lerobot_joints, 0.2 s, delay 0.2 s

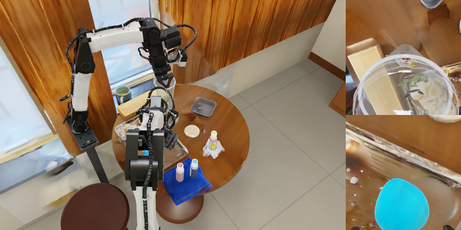R joints 56 116 83 -44 10 29, 265 29 53, 26 10 -96, 44 -90 3, 74. L joints -14 109 110 -81 0 2, 381 218 205, 16 -4 -99, -26 -96 0, 90. Camera -37 -503 944, 35 54 -76, 84 -54 0
{"right_j1.pos": 55.8, "right_j2.pos": 115.8, "right_j3.pos": 83.2, "right_j4.pos": -43.9, "right_j5.pos": 9.5, "right_j6.pos": 28.5, "right_grip.pos": 78, "left_j1.pos": -13.5, "left_j2.pos": 108.9, "left_j3.pos": 109.9, "left_j4.pos": -81.1, "left_j5.pos": 0.2, "left_j6.pos": 1.7, "left_grip.pos": 96}

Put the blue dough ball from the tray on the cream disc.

{"right_j1.pos": 54.7, "right_j2.pos": 118.9, "right_j3.pos": 82.7, "right_j4.pos": -38.3, "right_j5.pos": 8.7, "right_j6.pos": 27.6, "right_grip.pos": 78, "left_j1.pos": -13.5, "left_j2.pos": 106.8, "left_j3.pos": 105.0, "left_j4.pos": -76.3, "left_j5.pos": -0.1, "left_j6.pos": 1.4, "left_grip.pos": 92}
